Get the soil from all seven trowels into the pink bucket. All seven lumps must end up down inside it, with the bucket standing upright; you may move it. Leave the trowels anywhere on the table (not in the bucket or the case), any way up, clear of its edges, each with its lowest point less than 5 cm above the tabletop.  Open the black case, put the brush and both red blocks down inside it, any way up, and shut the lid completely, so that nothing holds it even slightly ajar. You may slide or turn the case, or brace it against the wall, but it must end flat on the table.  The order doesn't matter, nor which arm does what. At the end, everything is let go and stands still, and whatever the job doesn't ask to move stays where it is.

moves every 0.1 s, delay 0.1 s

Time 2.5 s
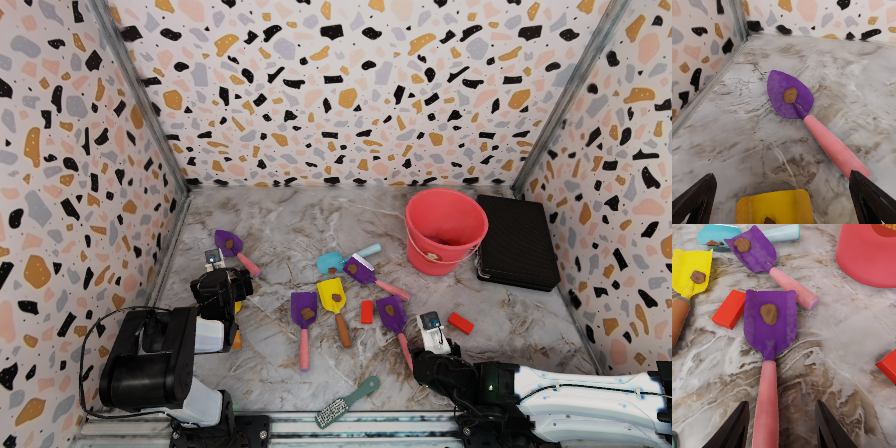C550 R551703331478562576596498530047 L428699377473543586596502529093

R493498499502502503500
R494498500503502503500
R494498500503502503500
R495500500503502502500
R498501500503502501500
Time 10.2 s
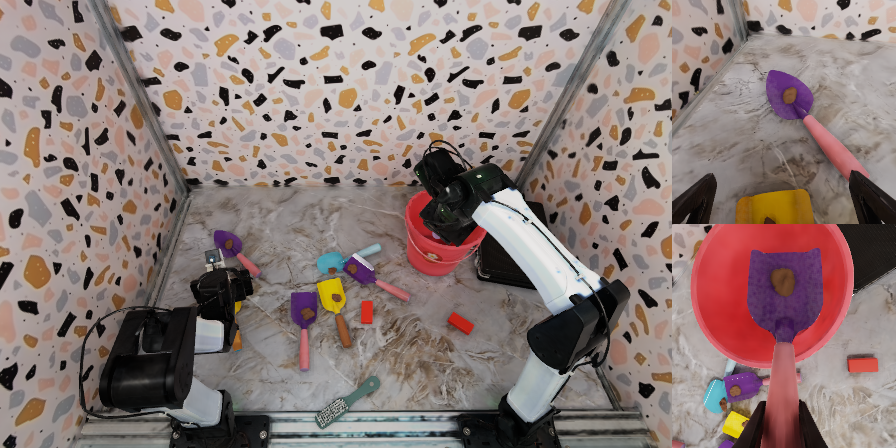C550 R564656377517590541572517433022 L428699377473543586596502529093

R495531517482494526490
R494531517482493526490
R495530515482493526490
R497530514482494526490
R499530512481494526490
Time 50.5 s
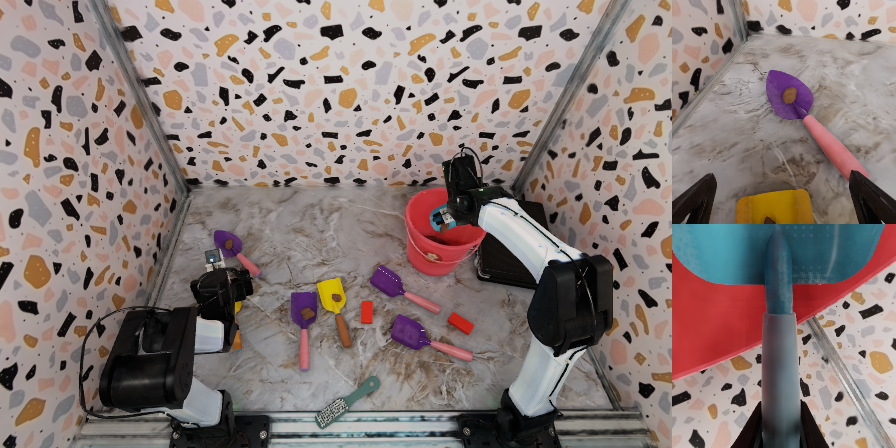C550 R600662409563550559462453580023 L428699377473543586596502529093

R500504505503504481490
R501502505502504486490
R501502505502504490490
R501504503501503492490
R502513494492503496490
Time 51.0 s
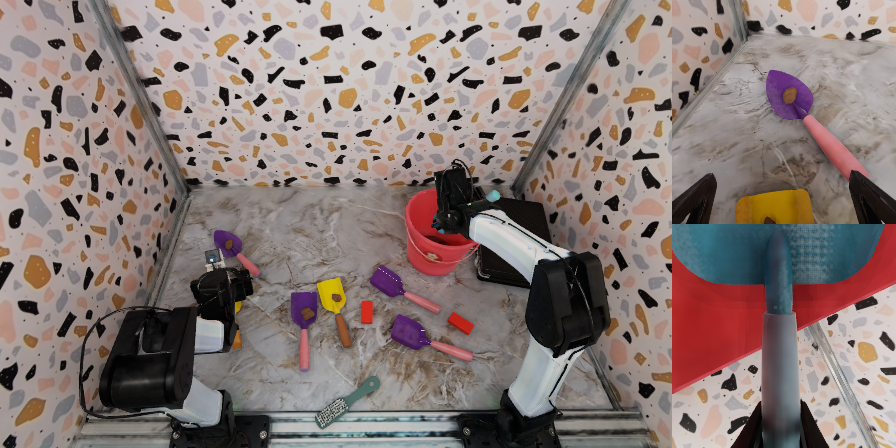C550 R600663409570538561455457578023 L428699377473543586596502529093

R503519484484502500490
R503516479481502507490
R504509478481502514490
R504499479484503519490
R505495479486504522490
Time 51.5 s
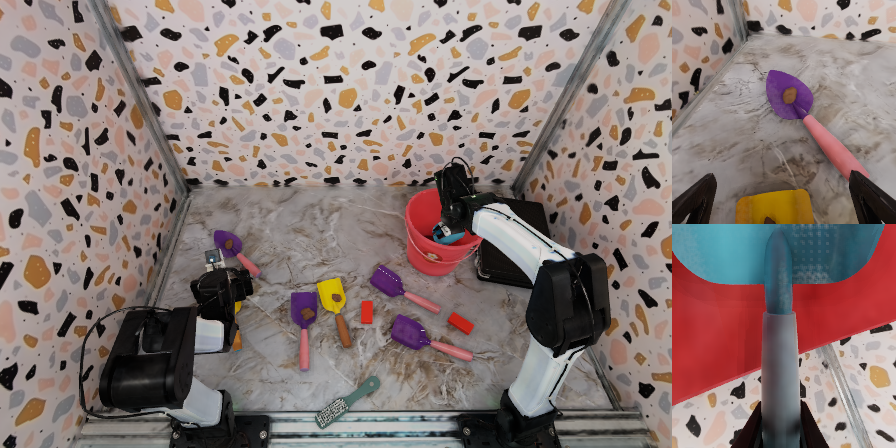C550 R600666404566552554457467584023 L428699377473543586596502529093

R504494478487503523490
R501495478486503523490
R501494479486502523490
R500492481487502523490
R501496485487502522490
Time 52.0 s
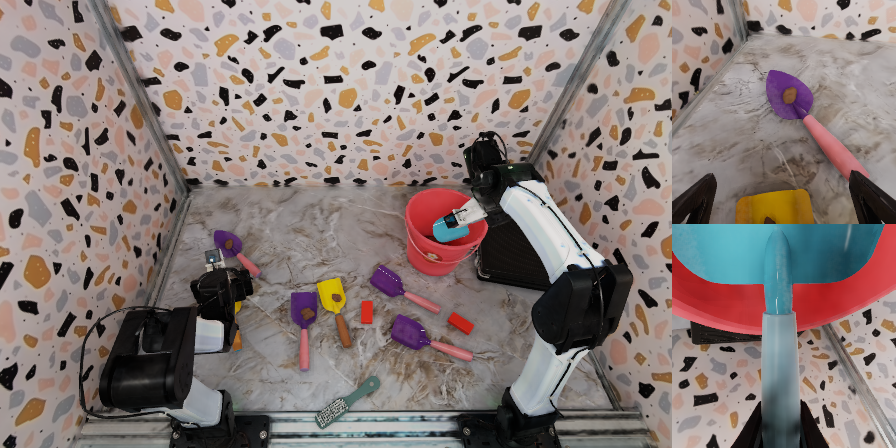C550 R603658397546578543471467590023 L428699377473543586596502529093

R501500488487501521490
R502504496488501518490
R503505502490500516490
R500510504492500511490
R498514503493499506490
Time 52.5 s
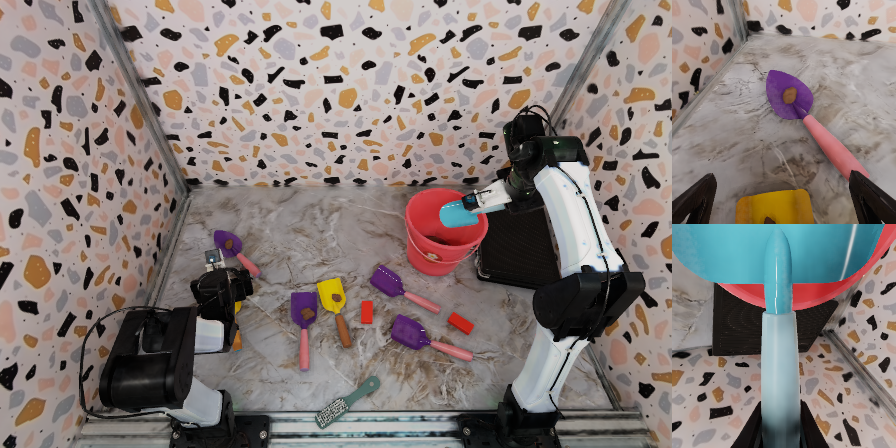C550 R606650394526589538483466592023 L428699377473543586596502529093

R496518502493499502490
R496516506495498500490
R498515508496499499490
R498514508496499499490
R498513508497499499490
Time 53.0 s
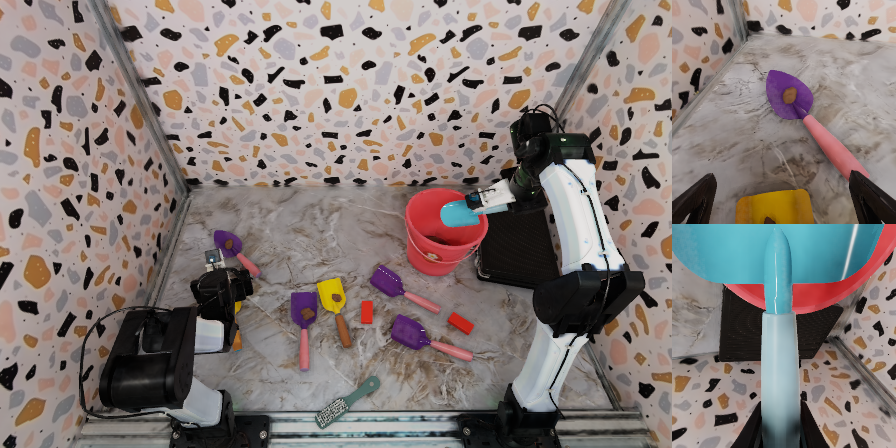C550 R606651392522591535485468593023 L428699377473543586596502529093

R499507506
R499500503
R500497502
R500497502
R501497502
R501497501
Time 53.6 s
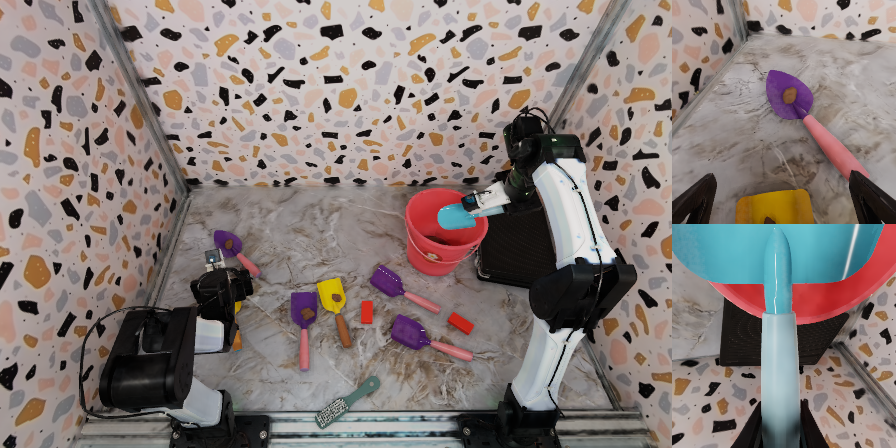C550 R605654394522592532484471594023 L428699377473543586596502529093

R501498501
hold
hold
hold
R503499495500502500490 L499506498496493500460
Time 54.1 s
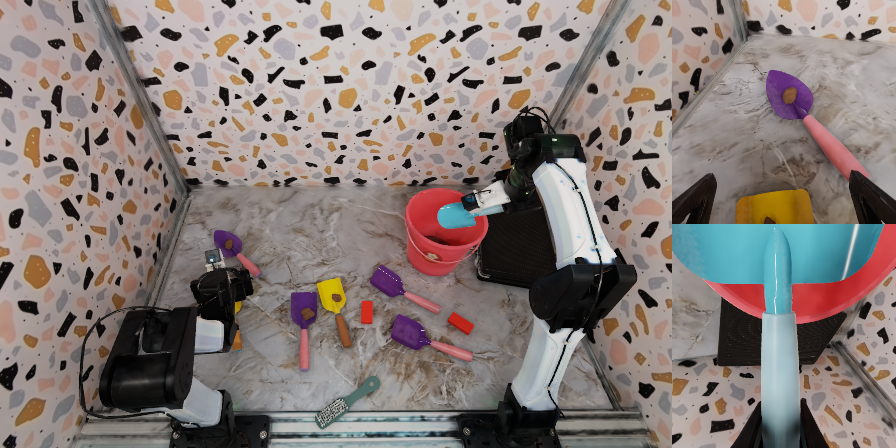C550 R605654394522592532484471594023 L428699377473543586596502529093

R506499491500503501490 L497511496491486500460
R513500483499506503490 L500512499488479500473
R519500474499508504490 L500511502487473501493
R525496466499511505490 L504510508489470500500
R527494461500513506490 L506510509490469500500
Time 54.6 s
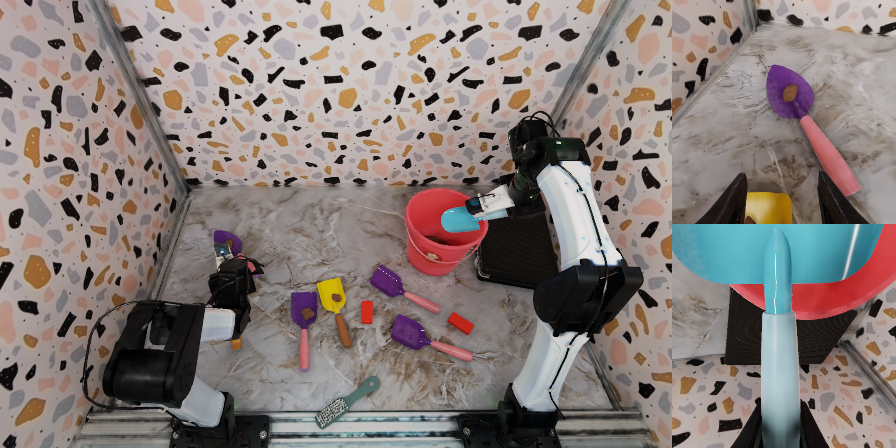C550 R609656390522593529487473595023 L432699381462549579591504541047

R525495461500514507490 L507508512493470499500
R523500461499514508490 L508507514496471498500
R522506461499515509490 L504512510498476498500
R521511460499515509490 L501518505499481498500
R520512461499515509490 L498521501499486499500
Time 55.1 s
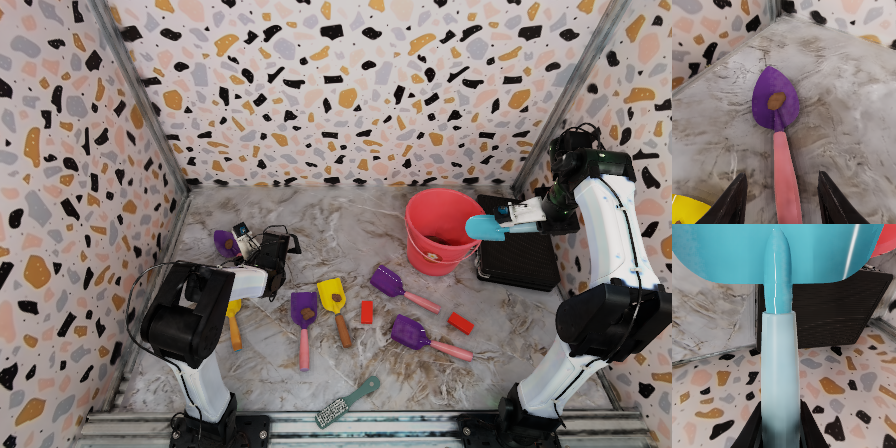C550 R620654378522594526503473596023 L440699392446553566578501563047

R517515464501516509490 L497515498499490501500
R514520466501516509490 L496507498499493502500
R511525466501516509490 L495502497499495502500
R508528468501516509490 L495501497499496502500
R506530470502516508490 L496502497498497503500
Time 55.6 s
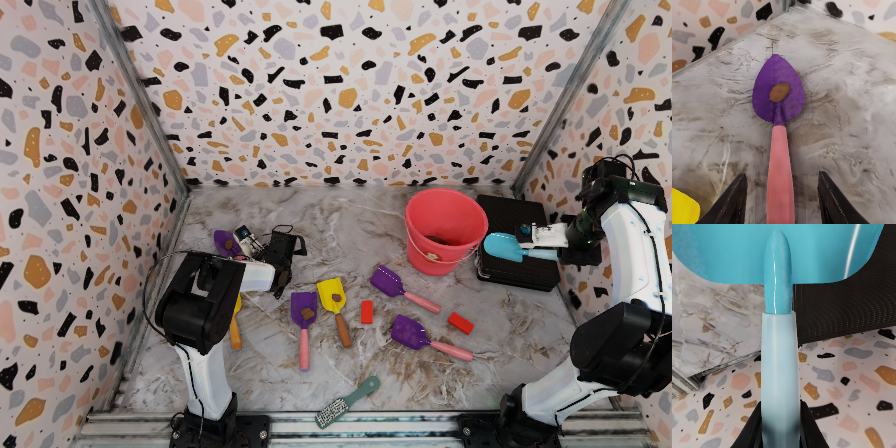C550 R629663361517597518526478594023 L440704393442554560571498570047

R505530472502515508490 L496503496498497503500
R503532474502515508490 L496503497498498503500
R502533475502515508490 L497503497
R501535475501515508490 L499502498
R500535475501514508490
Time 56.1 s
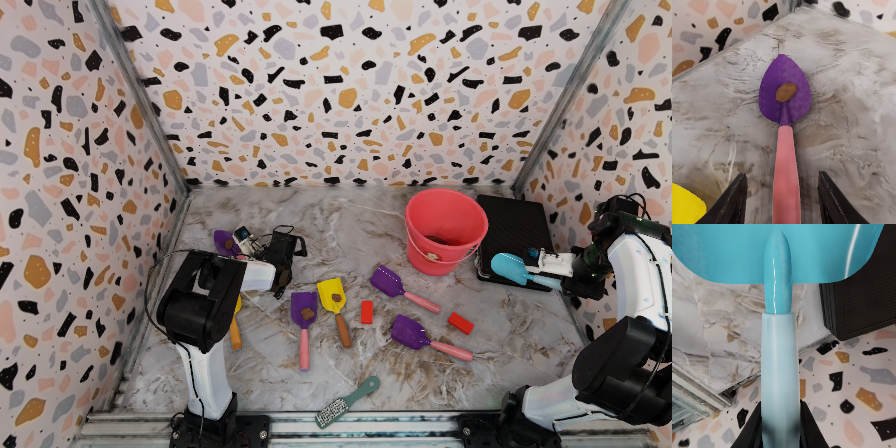C550 R632675350513598514543481589023 L439704392439554558569500572047

R500535476501514507490
R499535476501514507490
R499536476501514507490
R499536475501514507490
R500536475501514507490
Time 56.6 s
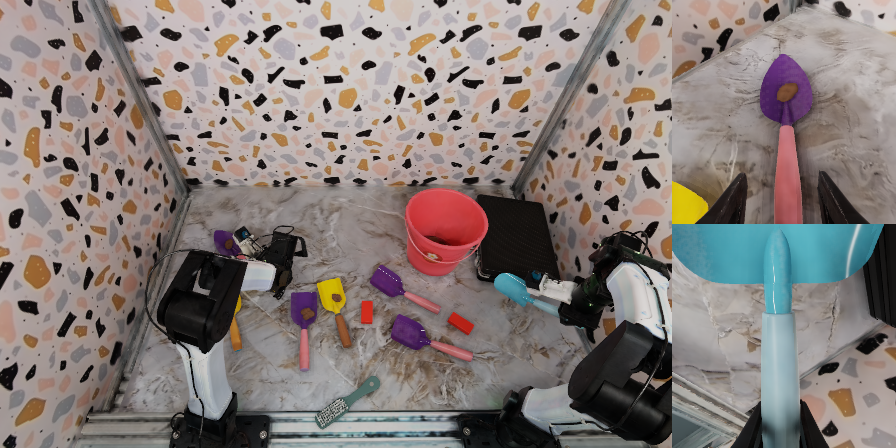C550 R634689340509599510558487581023 L439704392438553558569501572047

R500537477502513507490
R500538479502513506490
R499537481502512506490
R497539486502509505490
R496542490501507505490
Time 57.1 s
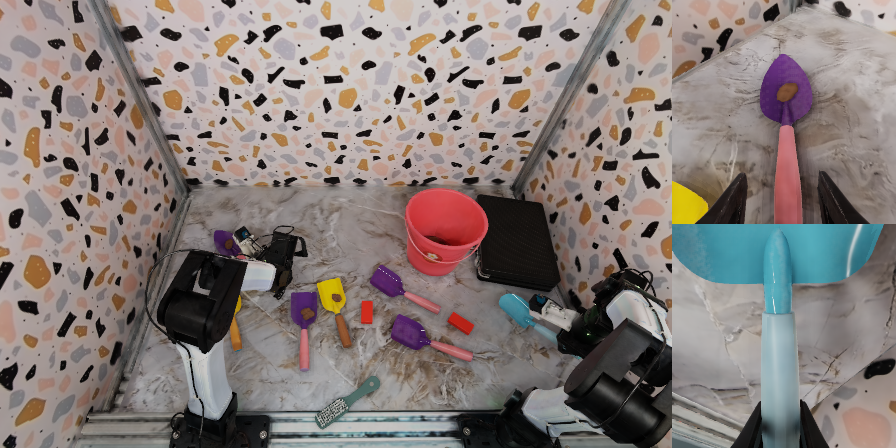C550 R637705329504600508572492569023 L439704392438553558569501572047

R494535494501504504490
R490527493499503506490
R487519492498502506490
R487514492498502507490
R486512491498502507490
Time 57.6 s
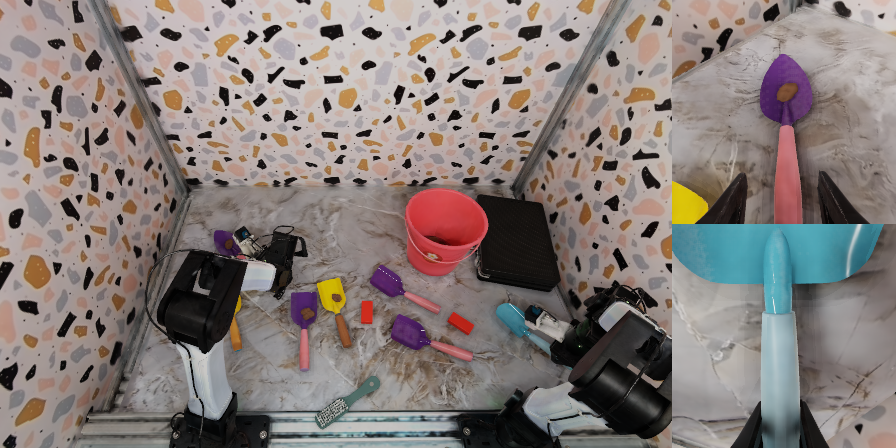C550 R636715327503600507574493567023 L439704392438553558569501572047

R488508493498502506529
R488507493498502506529
R488507492498502506524
R488507492498502506500
R489506492498502505500
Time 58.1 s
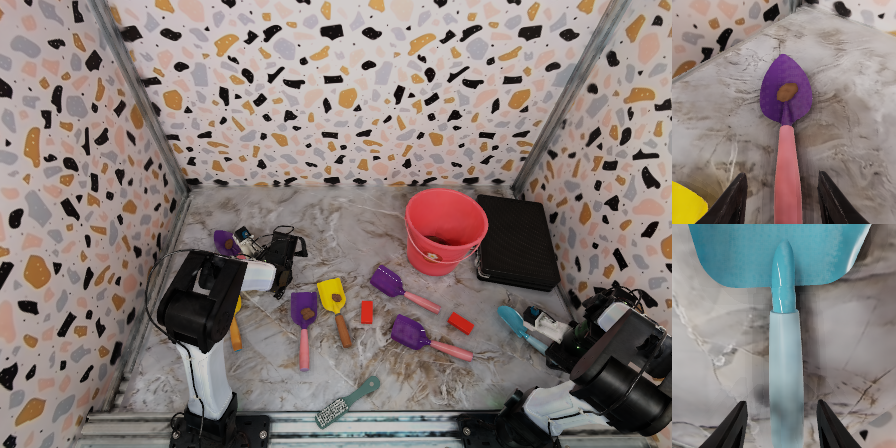C550 R636716327501600507574494567050 L439704392438553558569501572047

R491504494498502504500
R494487496499501503500
R496471497
R498462499
R496454504502504501500
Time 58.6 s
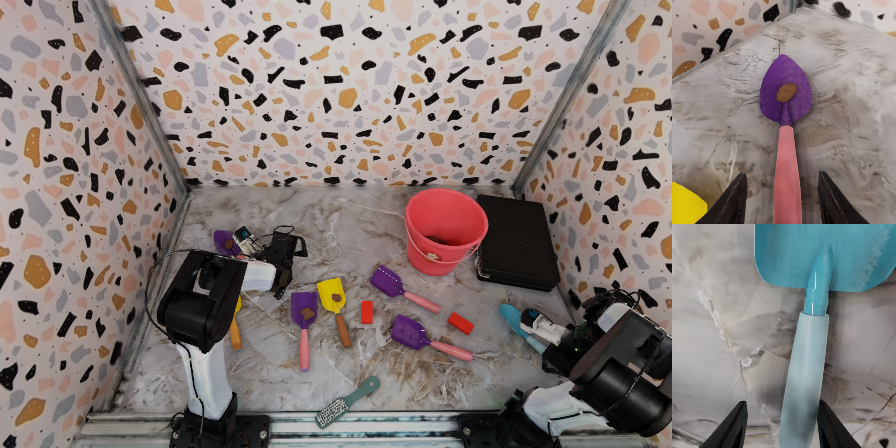C550 R632714325496600504575500566050 L439704392438553558569501572047

R489453504501507503500
R482453503500509506500
R483464502500507505500
R483465508502509505500
R484465514504511504500
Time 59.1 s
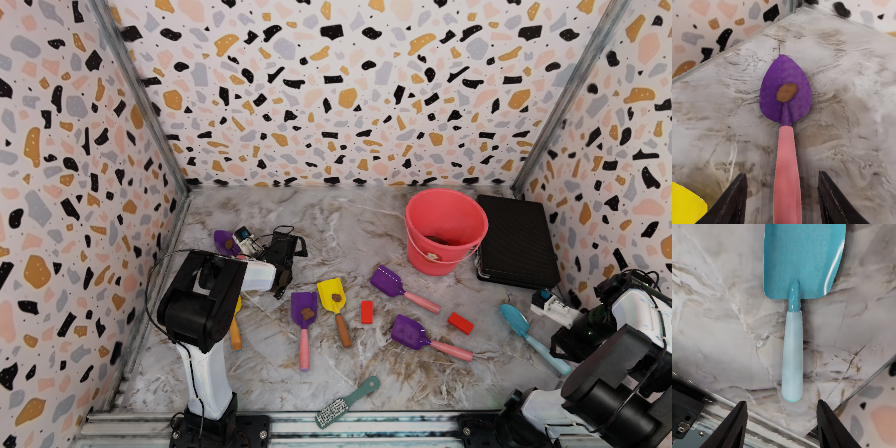C550 R631700327494600507580500560050 L439704392438553558569501572047

R485458523507513503500
R489463521507512502500
R489463521508513501506
R490463523509513500506
R490459529511514499500
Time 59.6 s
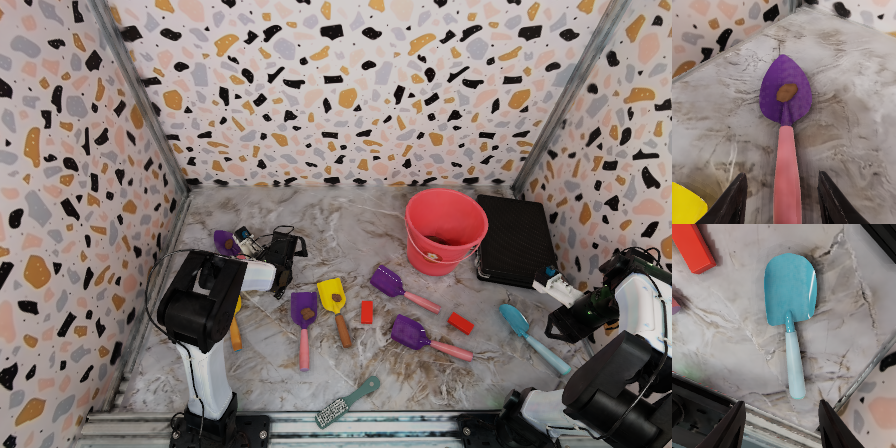C550 R626688335491599514588502548054 L439704392438553558569501572047

R494465524510511499500
R494465525510512499500
R493464527511513499500
R492460533512514499500
R492460536514516500500
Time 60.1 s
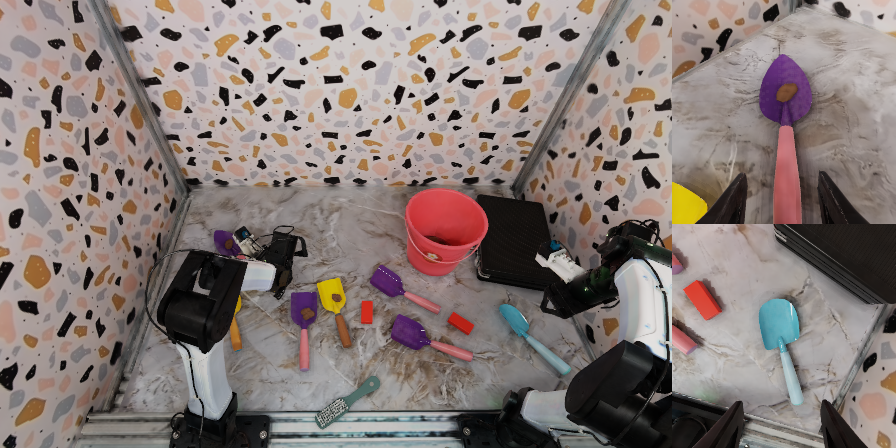C550 R623676344494597525593497535056 L439704392439553558569501572047

R493462536514517501500
R493466538515518501500
R493466541516519501500
R493467546518520501500
R495466549520521500500
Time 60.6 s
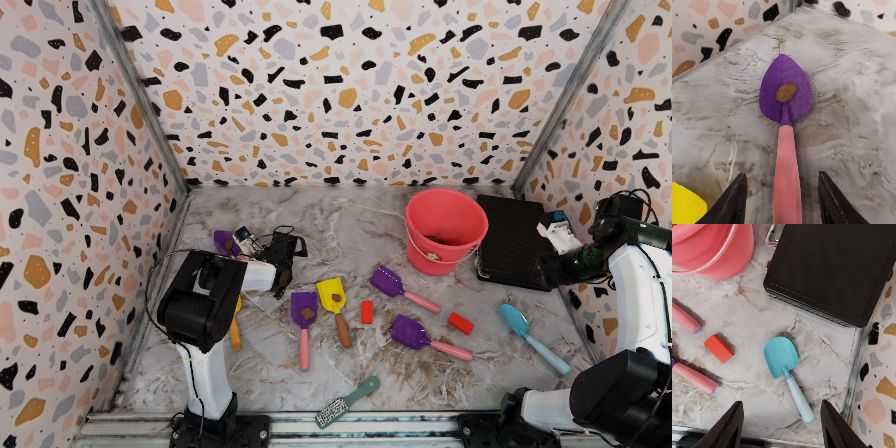C550 R618666355497593536598496519056 L439704392439553558569501572047

R497468551521523500500
R497469553522524500500
R496472555524526500500
R495474557525527501500
R494480556525528502500
